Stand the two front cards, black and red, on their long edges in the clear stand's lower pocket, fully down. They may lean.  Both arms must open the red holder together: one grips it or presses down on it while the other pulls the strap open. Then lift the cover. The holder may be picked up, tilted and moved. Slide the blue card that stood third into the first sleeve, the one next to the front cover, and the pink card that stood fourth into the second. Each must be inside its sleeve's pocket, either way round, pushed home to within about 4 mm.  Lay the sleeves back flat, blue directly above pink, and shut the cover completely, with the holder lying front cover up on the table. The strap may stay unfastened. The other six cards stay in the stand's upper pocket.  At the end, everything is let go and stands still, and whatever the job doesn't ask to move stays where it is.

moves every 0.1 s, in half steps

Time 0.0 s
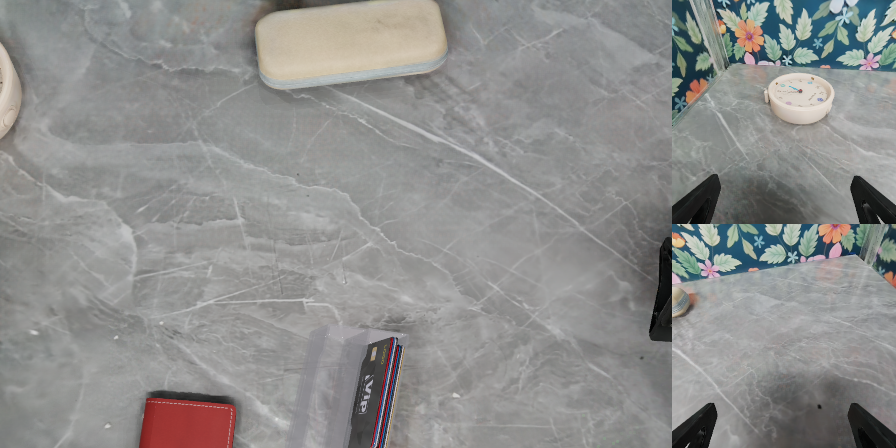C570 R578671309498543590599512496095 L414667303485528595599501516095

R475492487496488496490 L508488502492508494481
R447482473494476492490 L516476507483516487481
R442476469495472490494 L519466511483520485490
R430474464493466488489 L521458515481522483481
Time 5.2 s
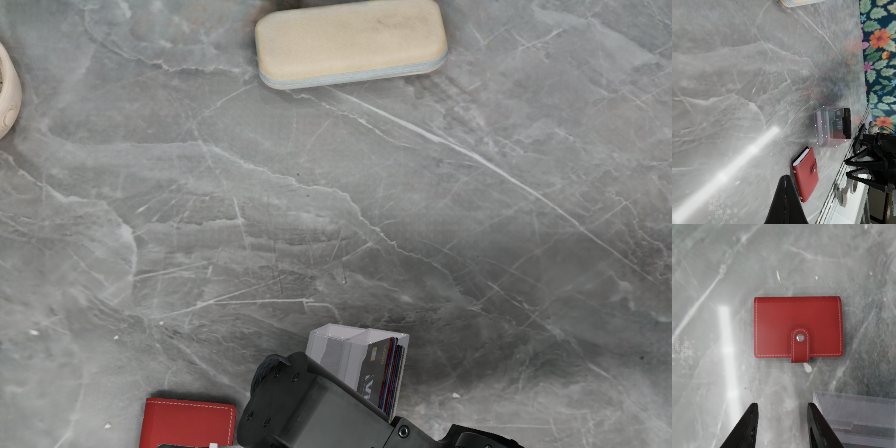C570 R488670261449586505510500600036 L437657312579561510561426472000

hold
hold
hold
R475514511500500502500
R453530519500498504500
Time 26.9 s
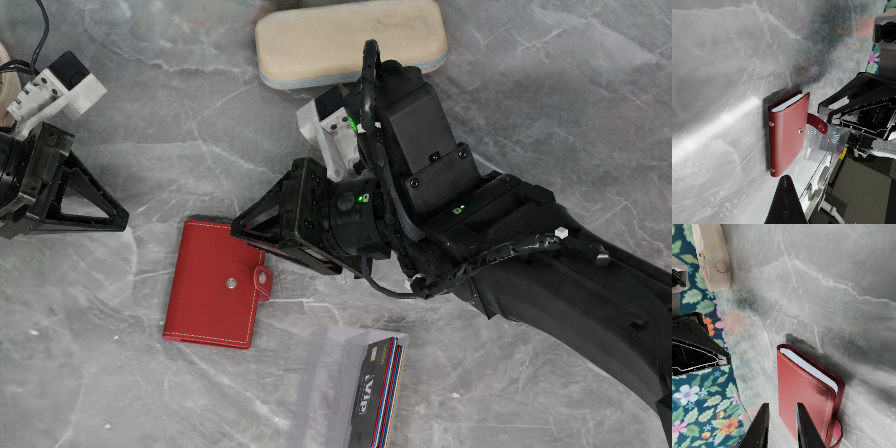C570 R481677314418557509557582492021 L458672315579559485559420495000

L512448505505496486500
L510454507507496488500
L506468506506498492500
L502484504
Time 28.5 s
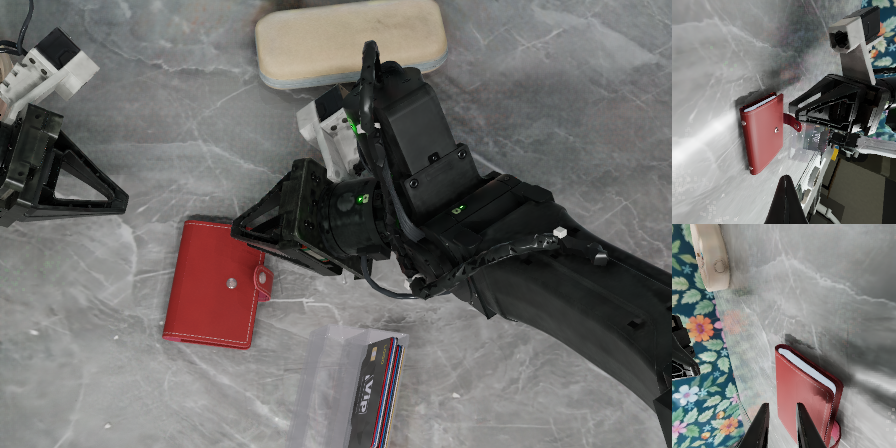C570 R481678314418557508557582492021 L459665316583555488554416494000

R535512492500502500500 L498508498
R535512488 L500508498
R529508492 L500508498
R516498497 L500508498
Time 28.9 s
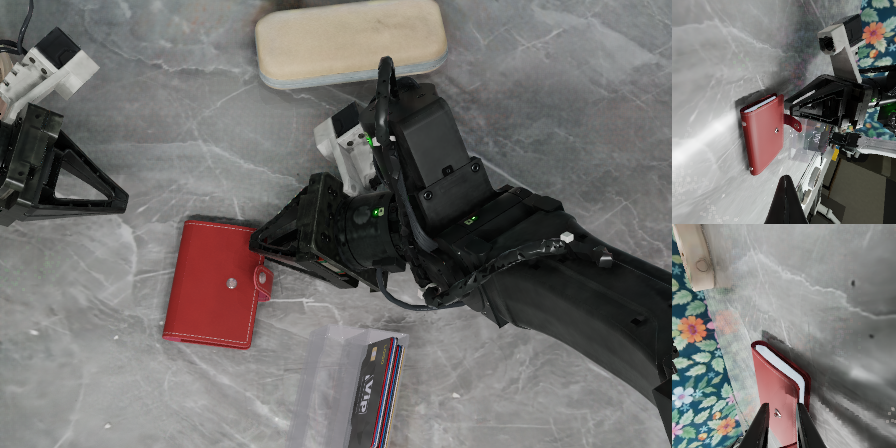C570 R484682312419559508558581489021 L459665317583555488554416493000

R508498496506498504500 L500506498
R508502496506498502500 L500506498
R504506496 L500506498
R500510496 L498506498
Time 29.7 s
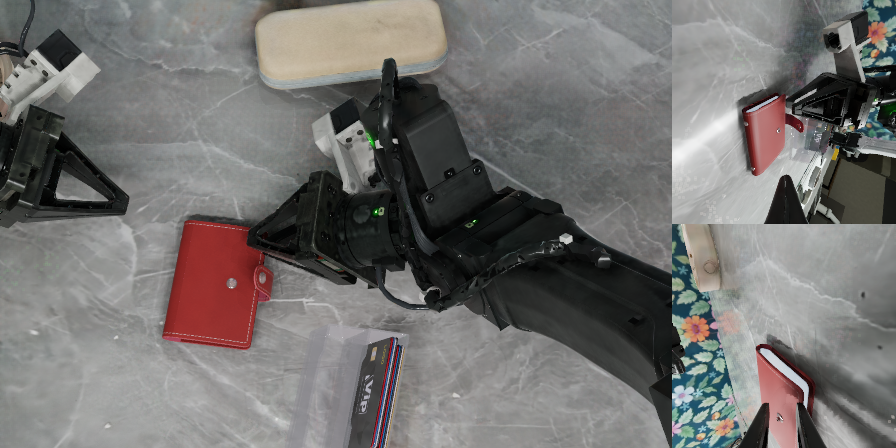C570 R484682313418557509556582492021 L459666316583555488555416494000

R508512494
R508512494
R506512492
R506510494
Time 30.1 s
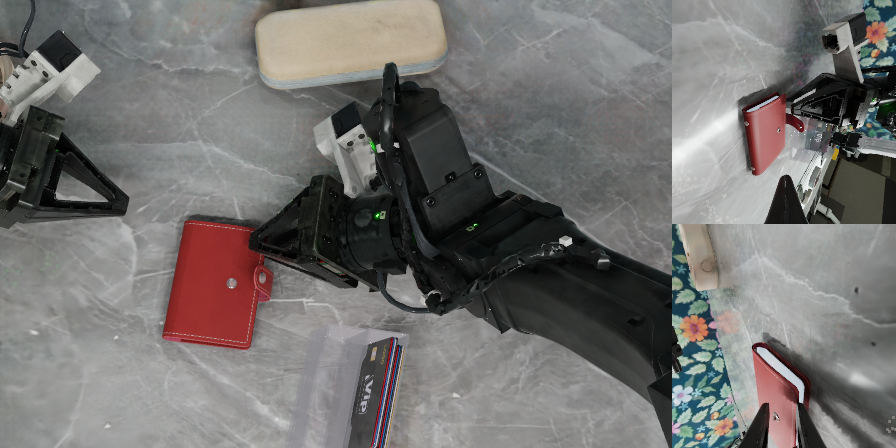C570 R484683313418557509557582492021 L459666316583555488555416494000

R504506496
R502502498
hold
hold
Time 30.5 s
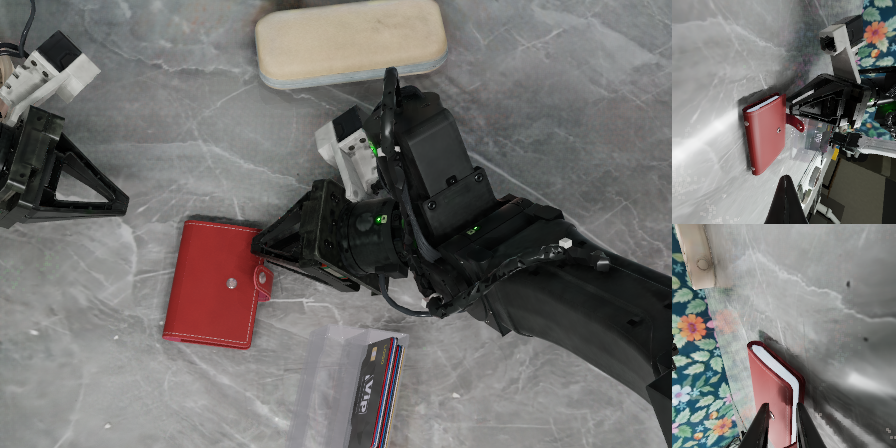C570 R484683312419558509557582492021 L459666316583555488555416494000

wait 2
R496498502
R492498502
R488498503
R486498505
R484498507
R479494509
R479490511
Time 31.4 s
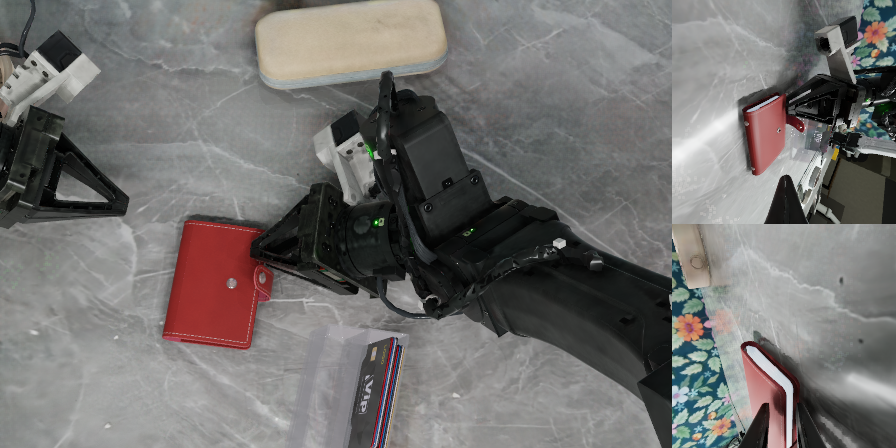C570 R484685312419558508558581492021 L459666316583555488555416494000

R483486511
R485480511
R483474511
R481468511
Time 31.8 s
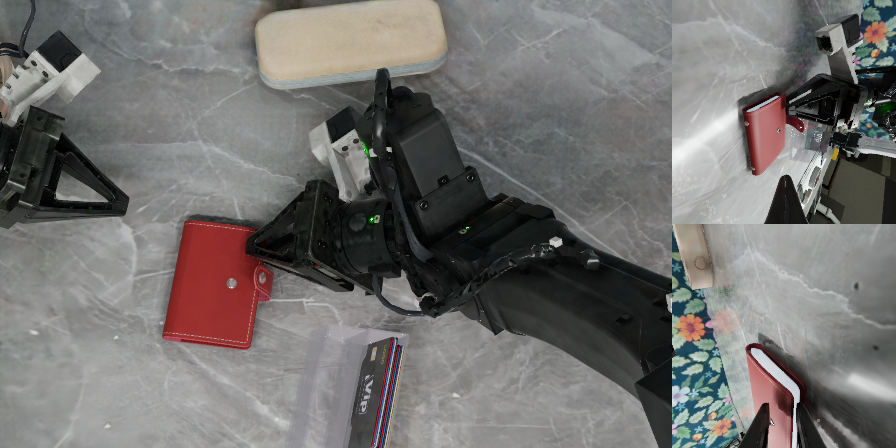C570 R483684312419558509557582492021 L459666316583555488555416494000

R479464509
R480464505
R480462505
R482464505
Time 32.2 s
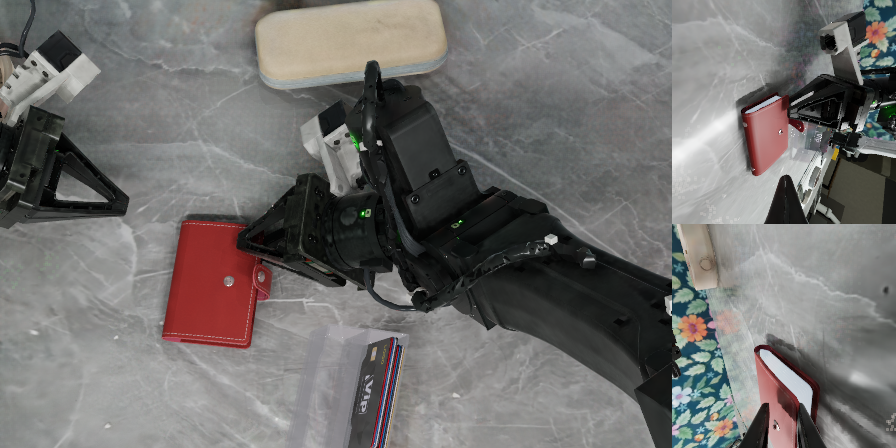C570 R481682313419558508557582492021 L459666316583555488555416494000

R486468505
R490470505
R490472505
R490470505
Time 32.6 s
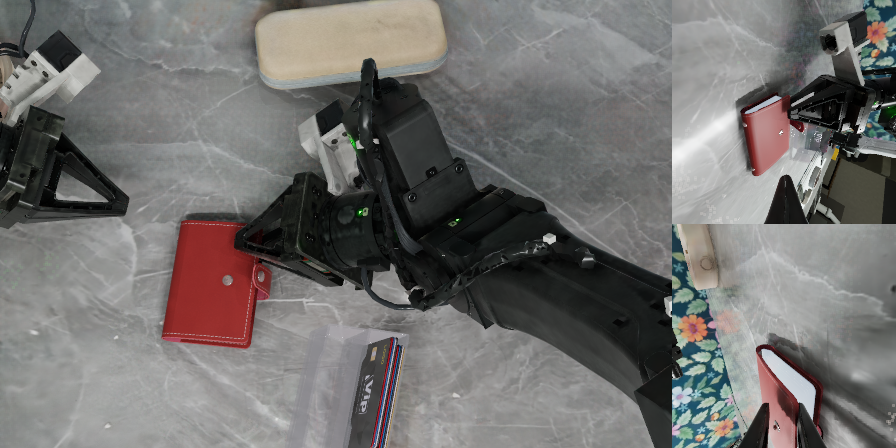C570 R481682313419558508558581492021 L459666316583555488555416494000

R490470505
R490472505
R494476504
R498480502
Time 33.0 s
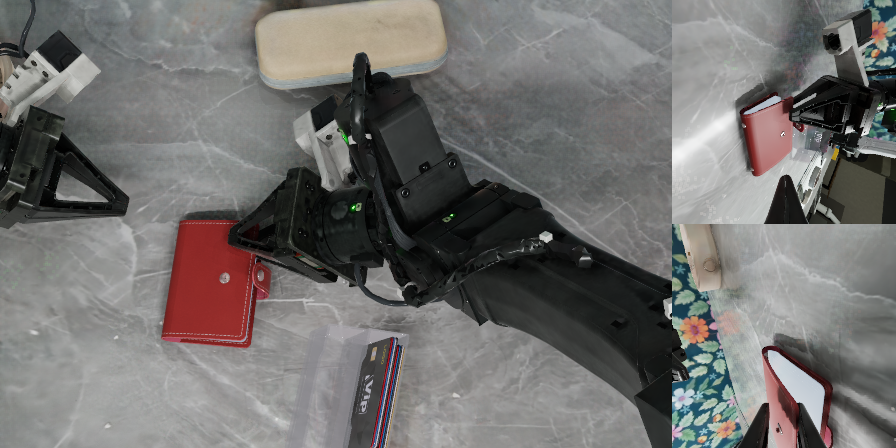C570 R480680313419558509558581491021 L459666316583555488555416494000

R500482502
R498484502
R498488502
R500496502
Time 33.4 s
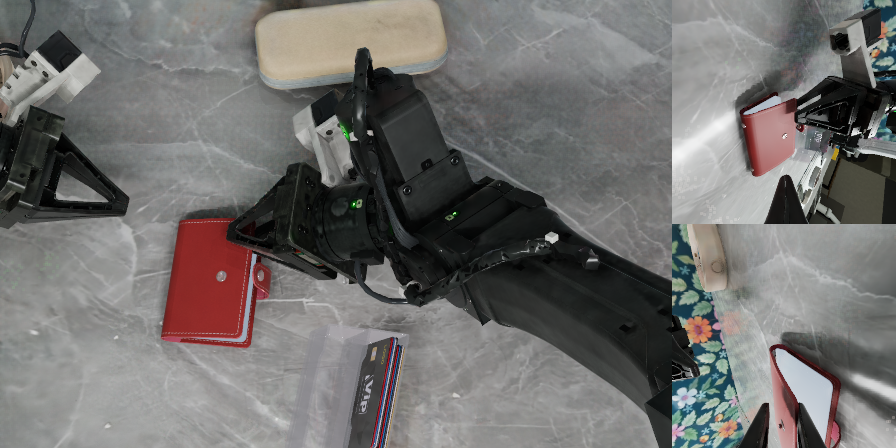C570 R480678313419558509557582492021 L459666316583555488555416494000

hold
hold
R482482505498500492500 L476494501512500499500
R461462510497500484500 L454488499524500499500
R441454511497500478508 L434480502538500498500
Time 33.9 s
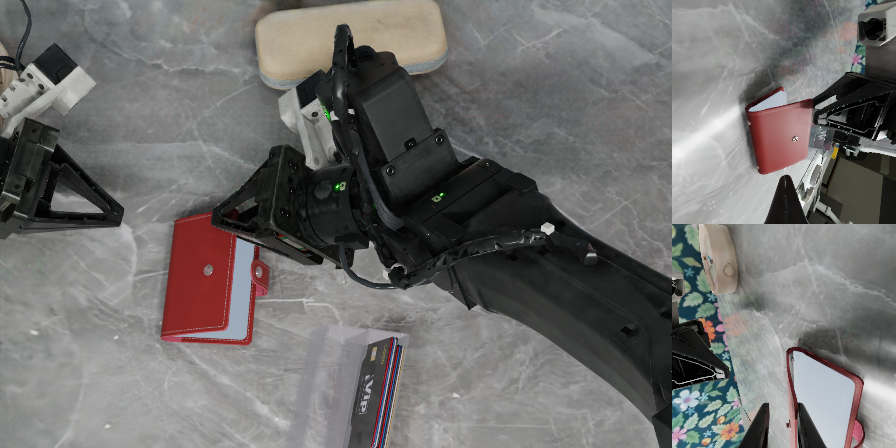C570 R477674315420559510558581492021 L458668315583554487554416495000

R438472502494500472508 L423462512552500497500
R444524493486502463515 L423442518562502498500
R448570493478504457511 L429436518566504498500
R452606493476506461513 L433440516564504498500
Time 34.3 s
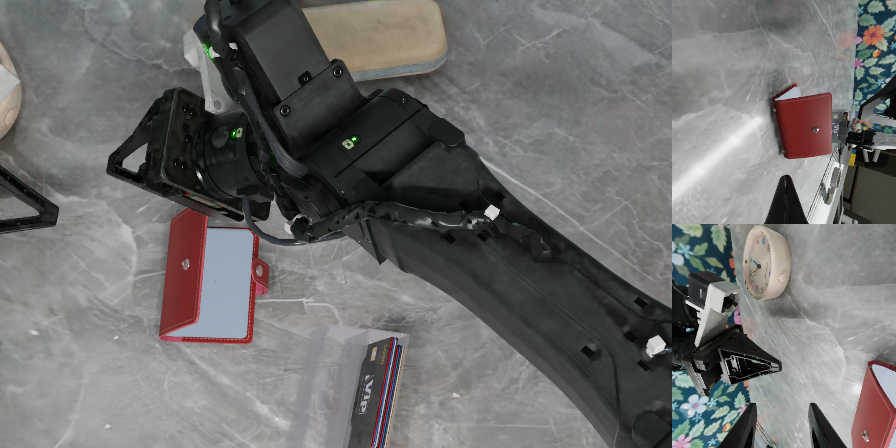C570 R460657318423563513563578499040 L443667315584555499554418480000

R452614493480506467508 L433444514562504498500
R478604491482506473500 L455448513550504497500
R480600495487506481500 L479452513540504496500
R484596499491504485500 L499454512530504498500
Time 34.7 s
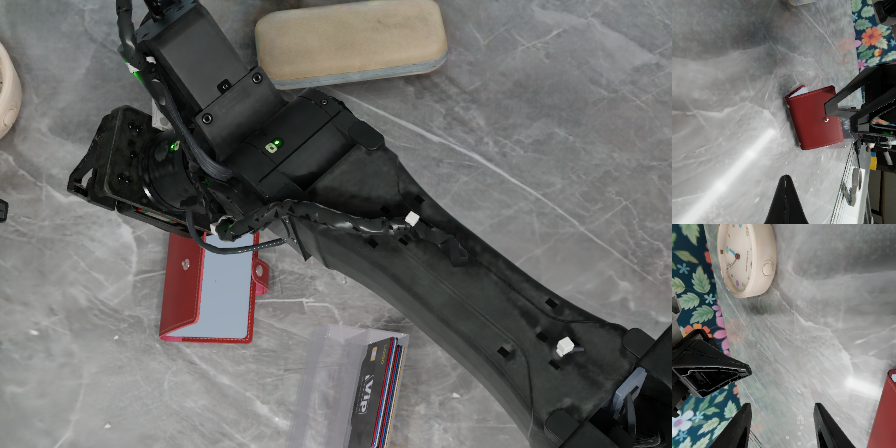C570 R453664317429569511569572495046 L435666315584554507553422468000

R476592507494504492500 L505454510524504497500
R482584503494502492500 L505452512522502497500
R486584501494502492500 L505452512520502497500
R488576503496502494500 L503458510516500497500
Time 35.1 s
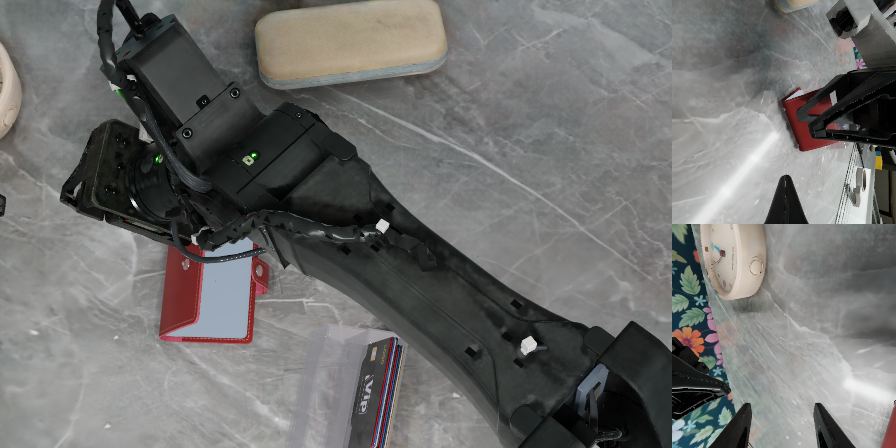C570 R450669317430570511570571494046 L435663315584553510552424462000

R488572505 L504472508512500499500
R490572505 L502488506
R492572504 L500500504
R494572504
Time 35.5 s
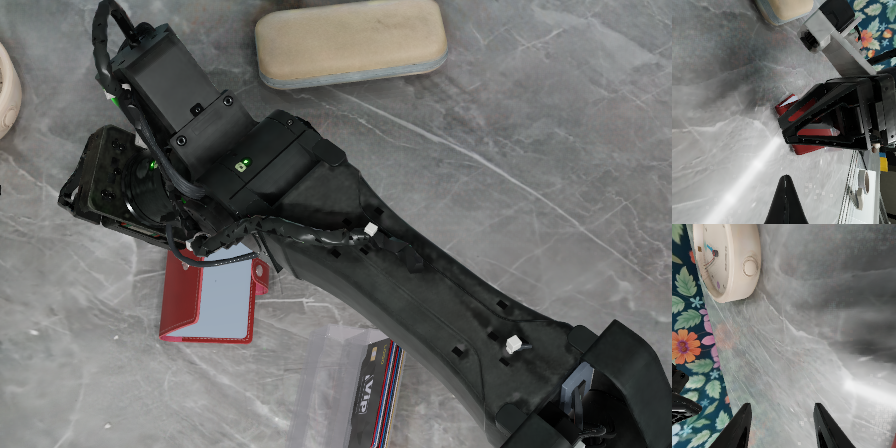C570 R449672317430570512570571494046 L436660316585552512552425459000

R494572504
R494576504
R496578500496502496500
R498574500494500494500
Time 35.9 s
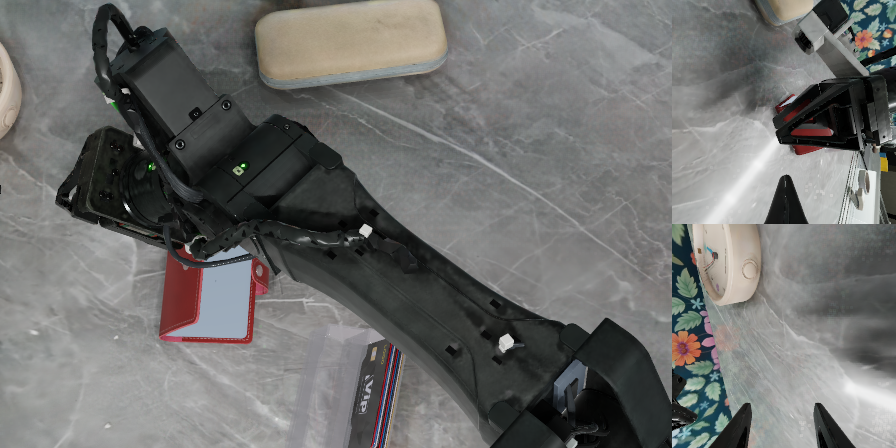C570 R448673318429570512570572495046 L436660316585552512552425459000

R500568498494500494500
R500564498494500494500
R500564498494500494500
R500562498494500494500
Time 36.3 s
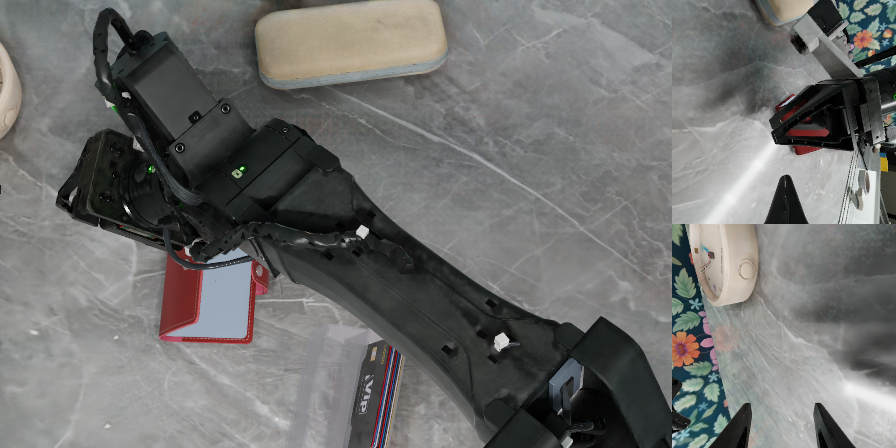C570 R448676318430570512570571494046 L436660316585552512552425459000

R502556498494500494500
R502534498
R500508500
R498492502
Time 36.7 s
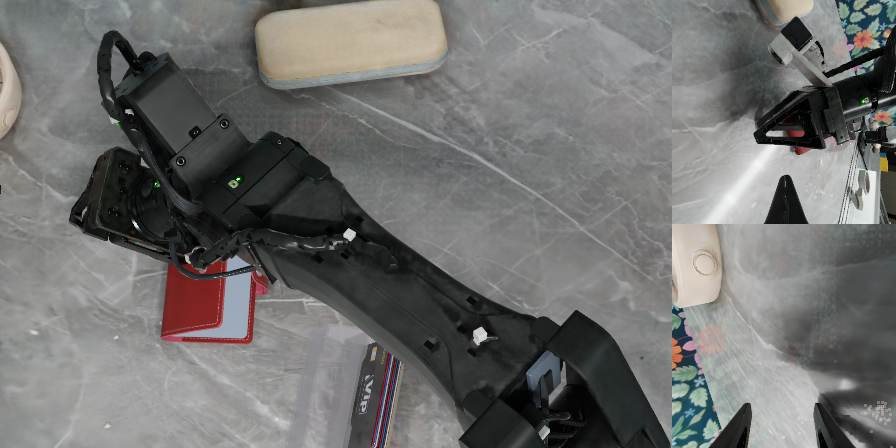C570 R449683318432572510572569493046 L436660316585552512552425459000

R498490502
R500490502
R500492500
R500492500
R500492502
R500492500
R500492500
R500492500
R503476490498500504500
R507458480494500508500
R519434479493500510500
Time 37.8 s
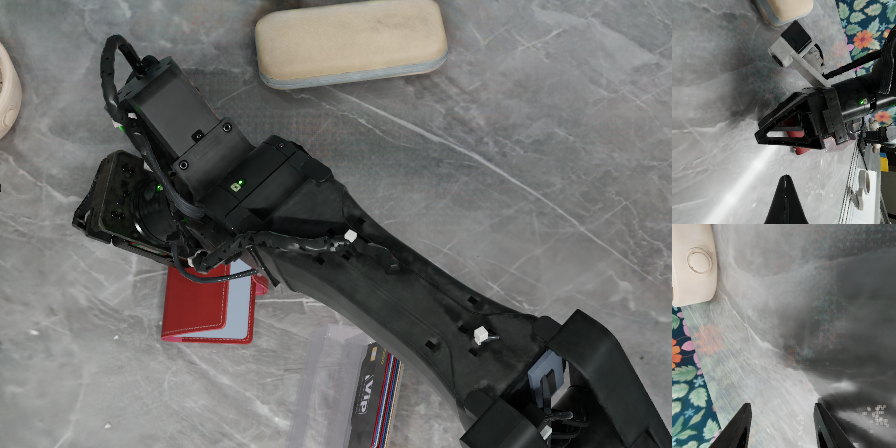C570 R450683316432573509572568491046 L436660316585552512552425459000

R525406481495498512500
R532386494499498514500
R544386501501498514500
R564410500499498512500
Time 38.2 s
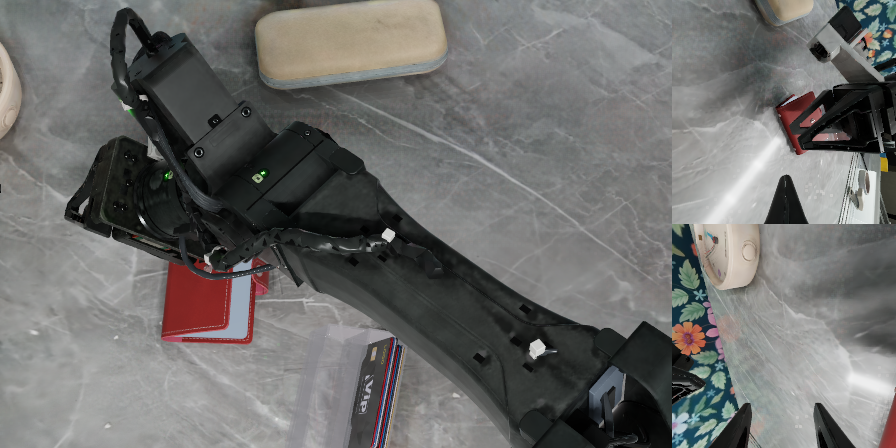C570 R453669314428569509568573492046 L436660316585552512552425459000

R584436503497500512500
R592454505499500512500
R588458505501498516500
R578470504505496516496
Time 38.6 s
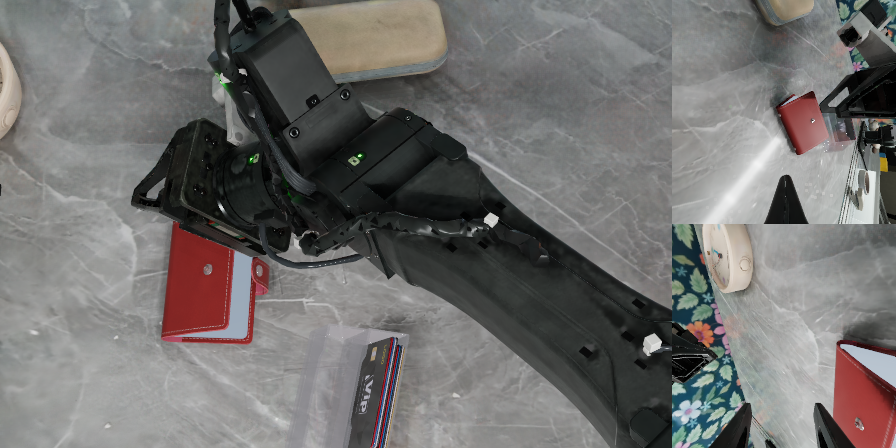C570 R467664314426567509566574488045 L436660316585552512552425459000

R572480502505494516500
R562498502505494516495
R556510501505494514500
R536524500505494512500
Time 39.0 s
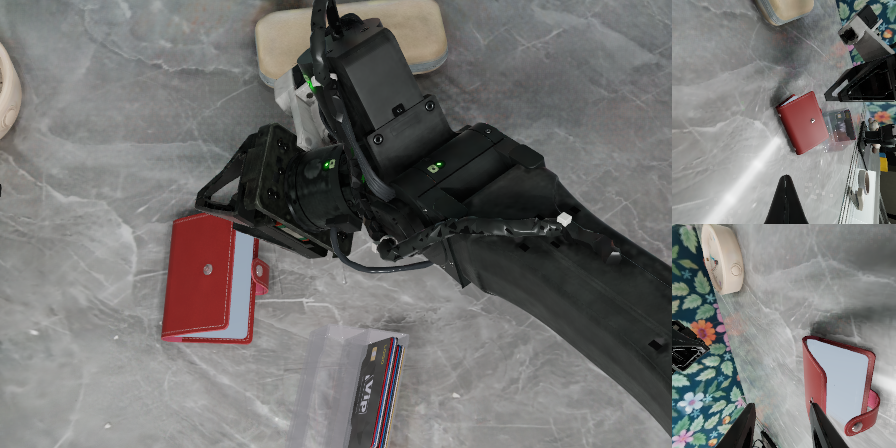C570 R478667314424564509563577488040 L436660316585552512552425459000

R518528501505494510500
R494524500507494510500
R482526499506494508500
R472534494502496506500
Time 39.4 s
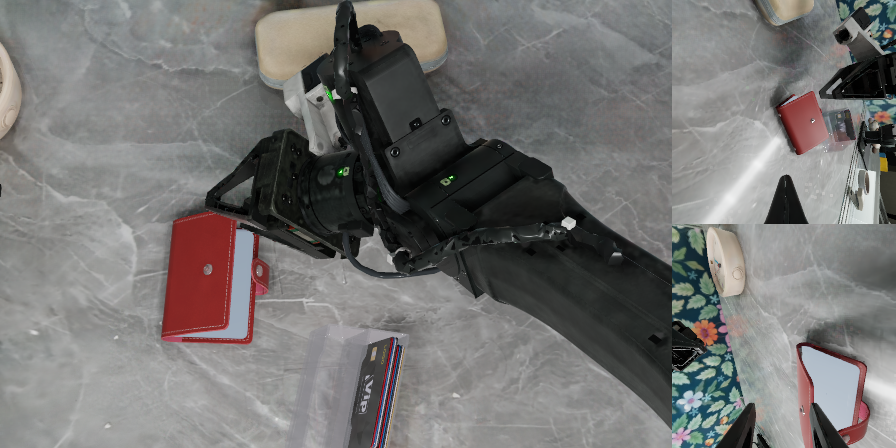C570 R478668316421560511560580492040 L436660316585552512552425459000

R466546492
R461552486494496498500
R459546488494498496500
R462524498496500494500
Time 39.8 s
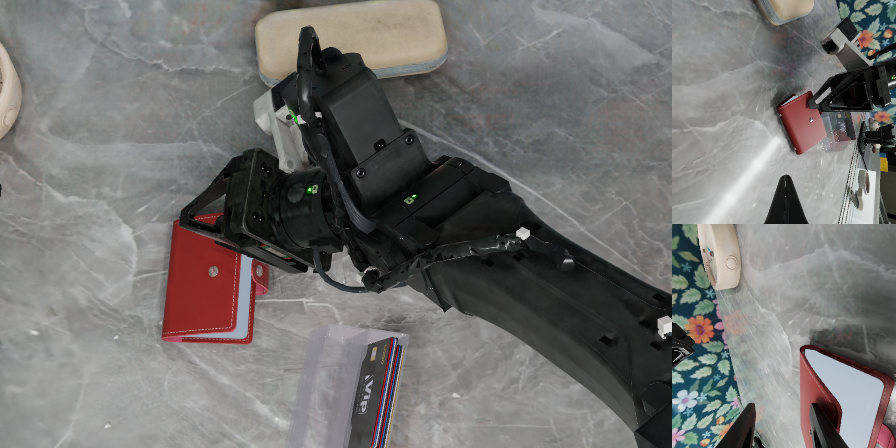C570 R472673313421560509560580493040 L436660316585552512552425459000

R466504506496502492500
R472502506495502490500
R476510503493502486500
R490530495489502485500
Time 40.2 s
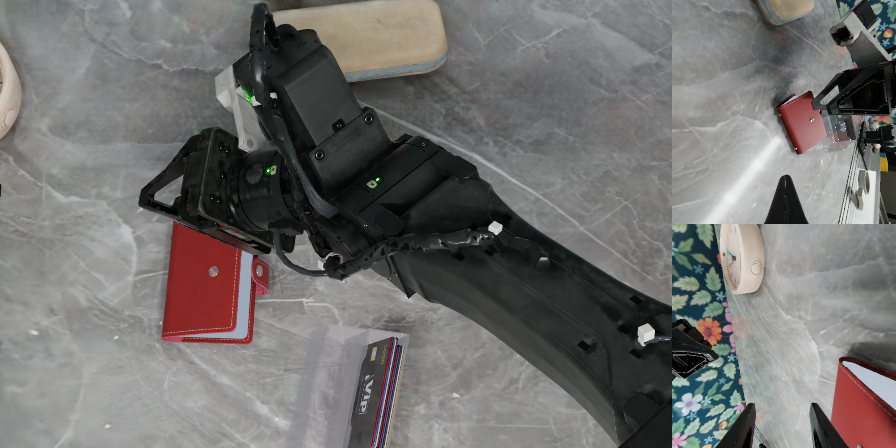C570 R465667316421560511560580496040 L436660316585552512552425459000

R492540492487502485500
R494544492487502485500
R490538495489502485500
R494532494491502489500
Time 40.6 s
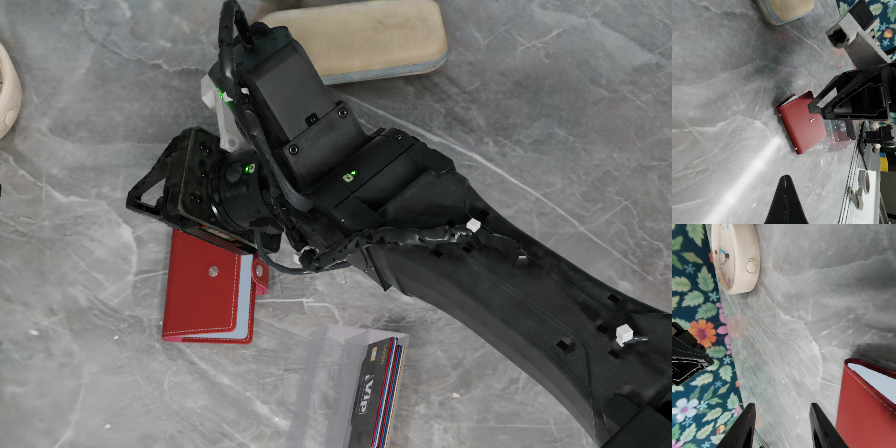C570 R463667315423563510563577495040 L436660316585552512552425459000

R494530494491502489500
R494532494491502489500
R490528497491502489500
R490530495491502489500
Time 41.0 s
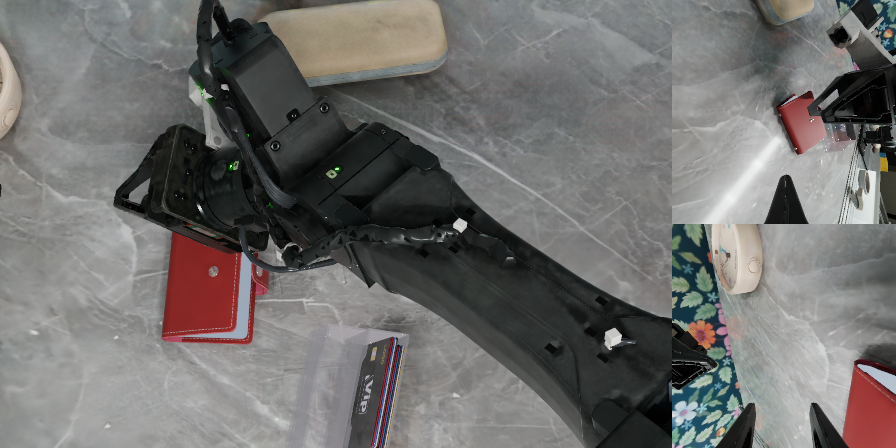C570 R461667315424564511564576494040 L436660316585552512552425459000

R496534494491500489500
R502536494491500489500
R506538494490500491500
R506536496492502492500
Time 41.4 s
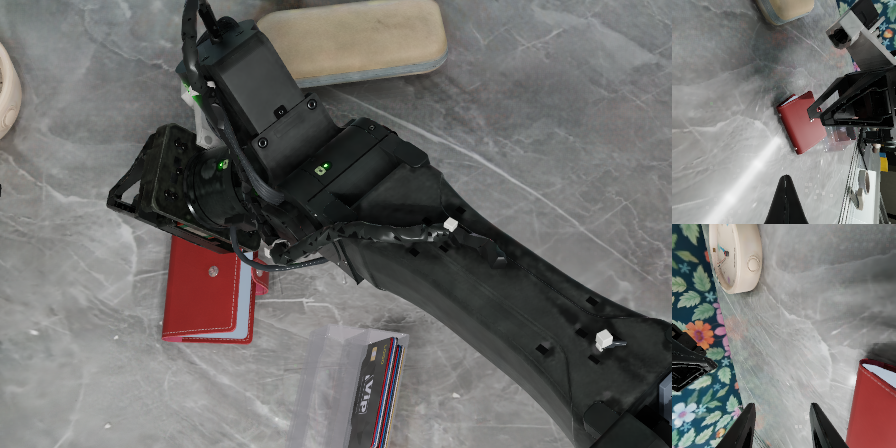C570 R460667315425566510565575493040 L436660316585552512552425459000

R506534496492500494500
R504534496492500494500
R504530496492500494500
R502520496496500496500
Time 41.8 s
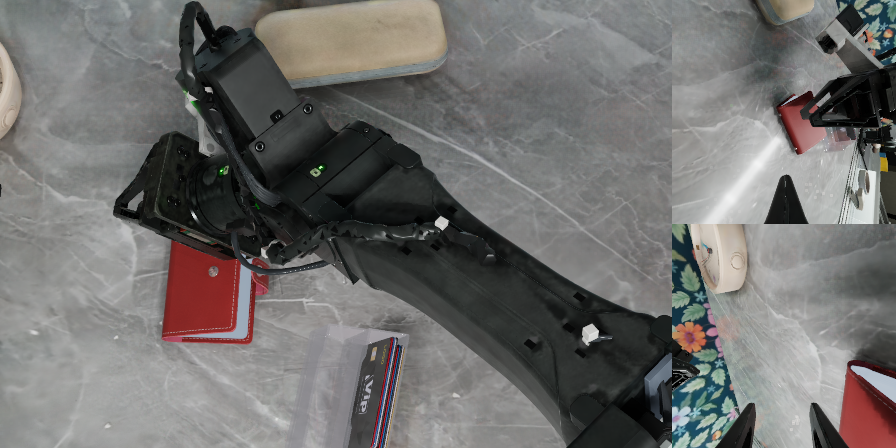C570 R460671315427568508568573491040 L436660316585552512552425459000

R502504500
R500494502
R500494502
R500494502
R500494502
R500494502
R500494502
R500496502
R500494502
R500496500
R522482501502500504500
R544470502502500508500
R566464502501500512500
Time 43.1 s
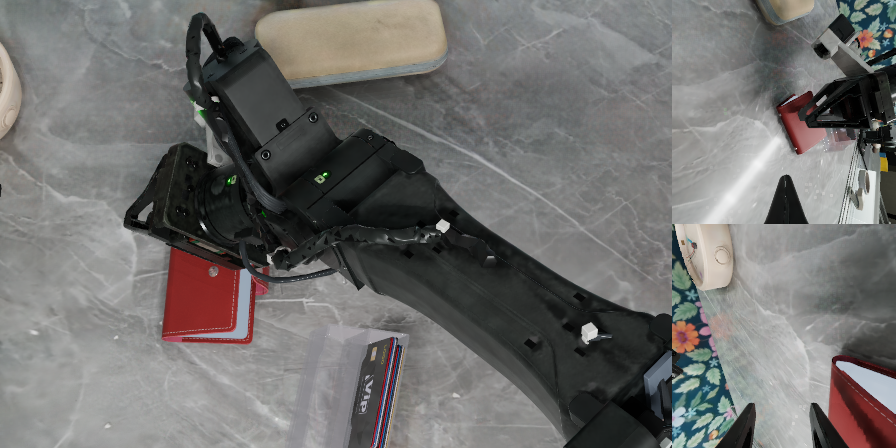C570 R463674313429570506569572489040 L436660316585552512552425459000

R574446506505500516500
R575444512509498521500
R572456508509496523500
R566476500509494523500
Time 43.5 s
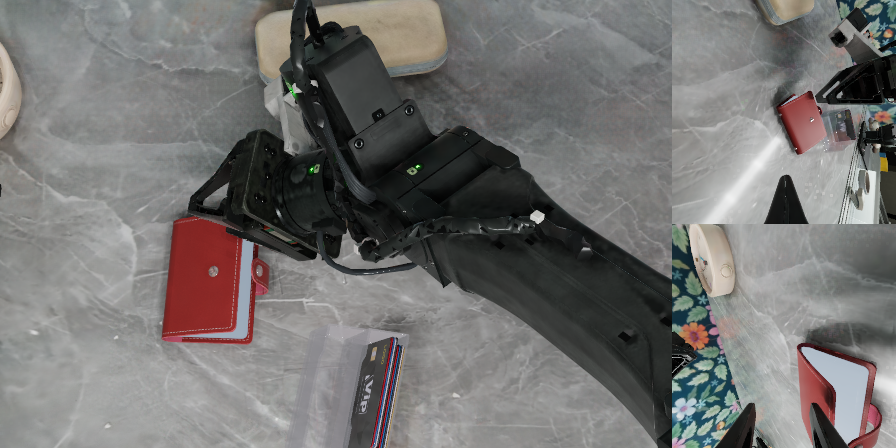C570 R477670315425565509564575488040 L436660316585552512552425459000

R560488495507494520500
R540484496507494516500
R518484497507492514500
R502486496509492513500
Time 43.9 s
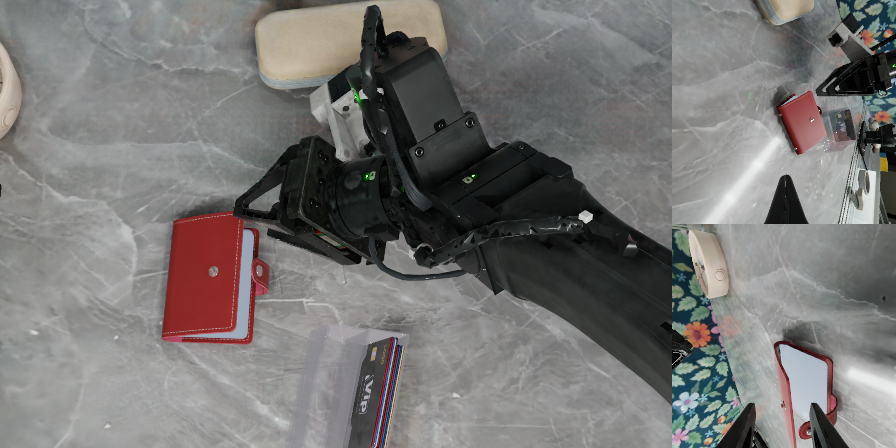C570 R483672315422562509561578488040 L436660316585552512552425459000

R498496492507494510500
R501508490504494508500
R498508492504496506500
R498504492502496506500
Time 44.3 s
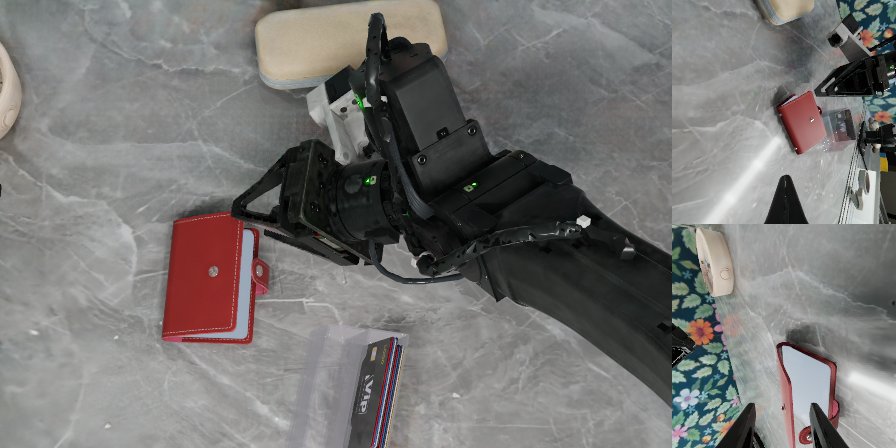C570 R483673316421560510559580491040 L436660316585552512552425459000

R500514492
R503520490
R503526488
R503534488
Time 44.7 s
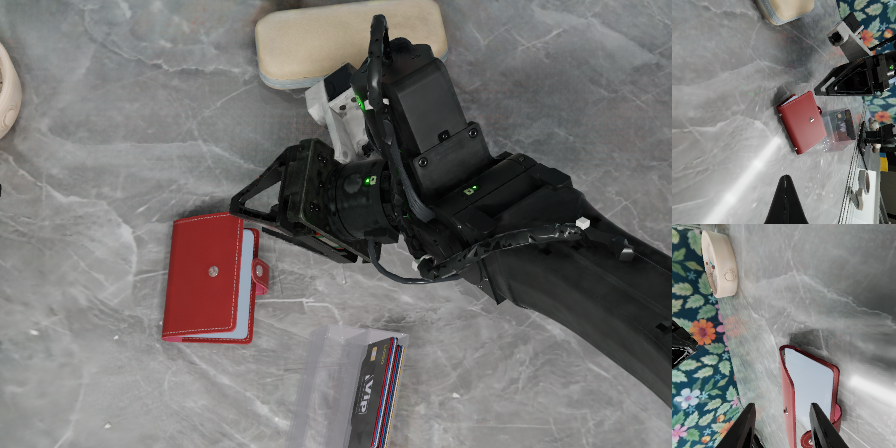C570 R483673316420559511558581492040 L436660316585552512552425459000

R503532488
R505530488
R505530486494496500500
R505530486494496500500
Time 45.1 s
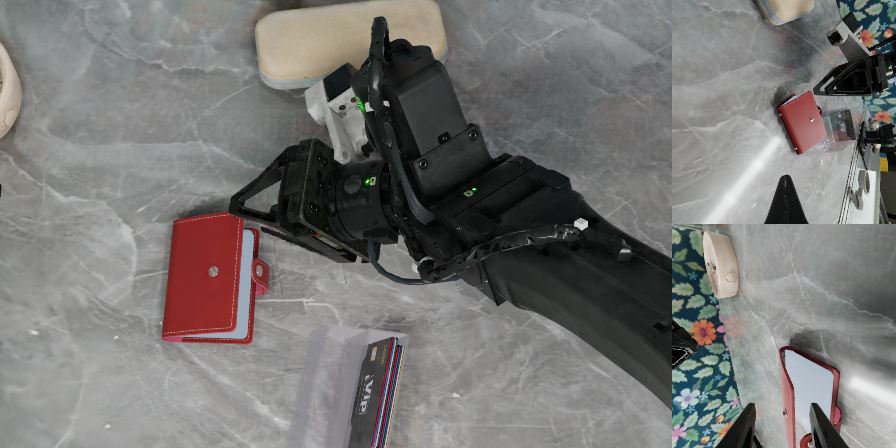C570 R482673316420558512558581493040 L436660316585552512552425459000

R505530486494496500500
R507530486494496500500
R505526488494498500500
R502516492
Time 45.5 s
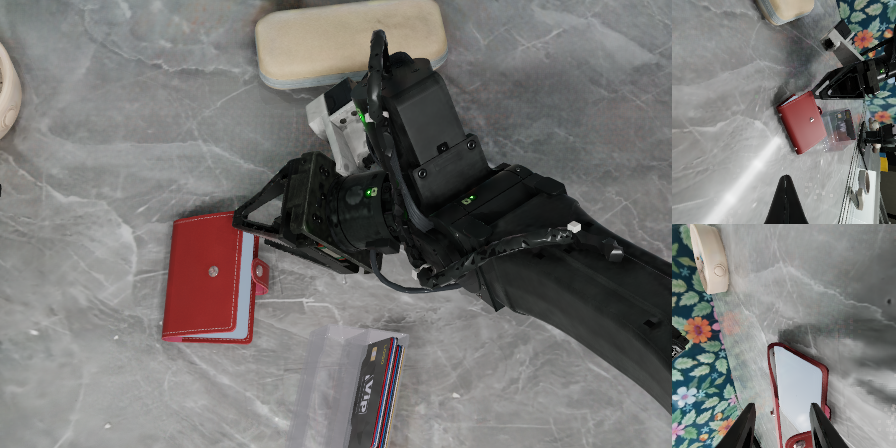C570 R483676315420559509559581492040 L436660316585552512552425459000

R500502496
R500496500
hold
hold
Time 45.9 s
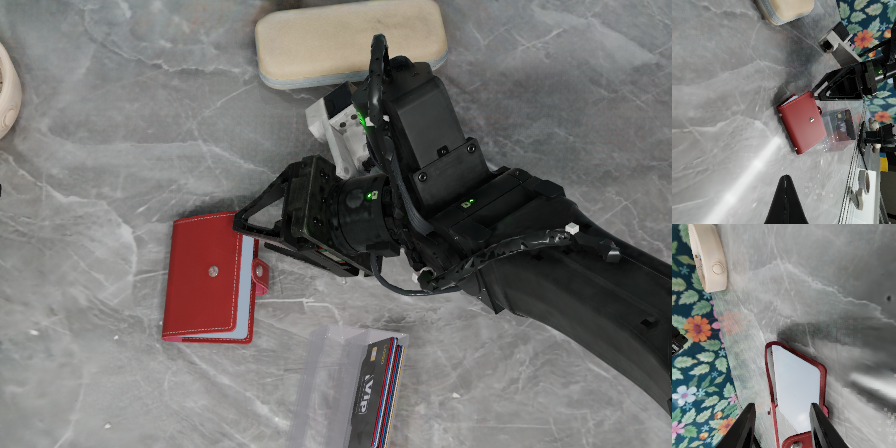C570 R483677314419559509558581492040 L436660316585552512552425459000

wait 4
R500496502
R500496502
R486496501
R472498502
R463498508
R453500511
